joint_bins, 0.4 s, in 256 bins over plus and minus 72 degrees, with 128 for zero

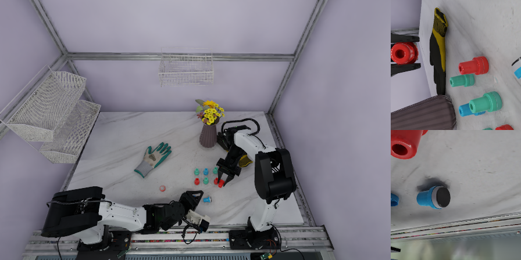R joints 13 103 75 -88 -25 35, 202 -180 109, -48 32 -81, -48 -87 -6, 25. L joints -81 93 31 36 -30 77, 143 -78 102, 62 -70 -37, -23 29 -93, 39. Camera -128 -52 866, 64 -1 -77, -1 -100 1

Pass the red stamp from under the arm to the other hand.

133 127 125 133 126 136 0 128 128 129 128 128 128 103
